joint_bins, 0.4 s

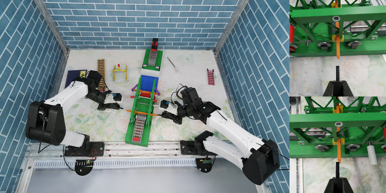R joints 30 50 31 -36 -32 -38, 148 -113 128, 13 70 -70, 98 -20 -2, 13. L joints -13 82 51 -56 44 88, 199 138 124, -12 -69 -72, -98 20 -4, 14. Camera -171 13 890, 49 -3 -87, -1 -100 2

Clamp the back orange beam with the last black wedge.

128 128 128 128 128 128 0 124 127 127 130 128 123 0
